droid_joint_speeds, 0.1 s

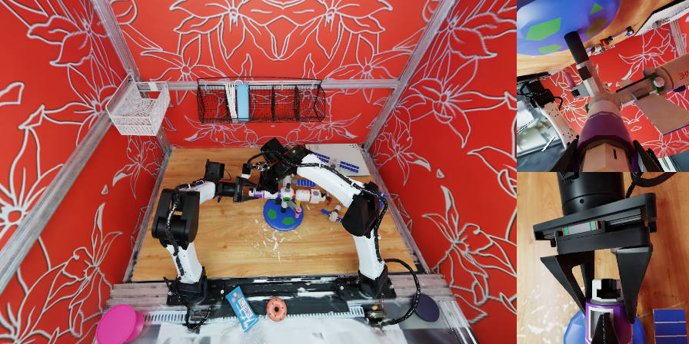R joints 43 122 119 -63 -20 -37, 332 76 182, 6 52 -85, 99 -12 0, 0. L joints -8 104 59 -12 74 -100, 338 88 150, 1 -97 -22, 91 -9 41, 47. Camera -148 96 863, 64 -2 -77, -3 -100 1

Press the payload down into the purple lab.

[0.03, -0.03, 0.09, 0.09, -0.06, 0.01, 1.00, 0.00, 0.00, 0.00, 0.00, 0.00, 0.00, 0.98]
